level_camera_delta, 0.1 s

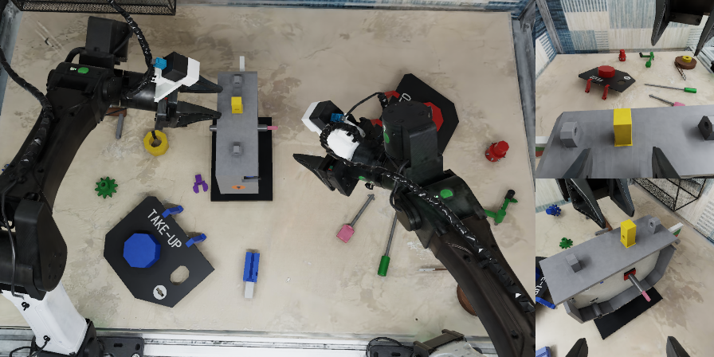R 75 748 294, -72 52 47, 53 -3 85, 57. L -84 766 374, 96 28 -2, -3 2 -100, 40. Camera 1002, 1 95 30, 100 -1 0

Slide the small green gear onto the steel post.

R500500500500500500501 L498498498499500500501
